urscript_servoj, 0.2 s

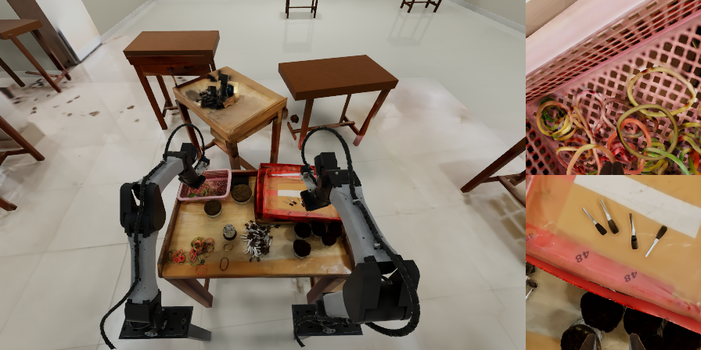R joints 3 83 77 -63 -6 -14, 321 -237 186, 34 12 -93, 31 -95 -1, 22. L joints -5 135 115 -56 0 24, 513 226 41, 24 -2 -97, -47 -88 -10, 3. Camera -81 -69 816, 65 -1 -76, -1 -100 0
servoj([0.0440, 1.4492, 1.3366, -1.1055, -0.1024, -0.2477]) # right
rq_move(195) # right
servoj([-0.0855, 2.3617, 2.0116, -0.9836, -0.0079, 0.4129]) # left
rq_move(247) # left

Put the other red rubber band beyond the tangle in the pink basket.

rq_move(191) # left
